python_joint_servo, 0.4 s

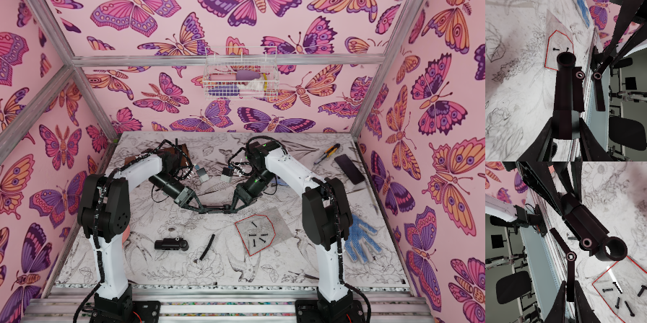R joints 28 117 101 -80 -48 -25, 272 -21 151, -43 62 -65, 56 -38 -73, 9. L joints -13 121 90 -81 55 48, 296 95 113, -39 -76 -52, -56 -26 79, 30. Camera -116 -51 884, 62 0 -78, 0 -100 -1
right.servo_j([0.491, 2.051, 1.760, -1.403, -0.842, -0.428])
right.gripper.move(0.009)
left.servo_j([-0.228, 2.105, 1.575, -1.406, 0.964, 0.830])
left.gripper.move(0.030)

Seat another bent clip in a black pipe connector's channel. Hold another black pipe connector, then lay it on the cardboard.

right.servo_j([0.490, 2.037, 1.753, -1.396, -0.845, -0.430])
right.gripper.move(0.000)
left.servo_j([-0.227, 2.109, 1.577, -1.420, 0.970, 0.836])
left.gripper.move(0.000)
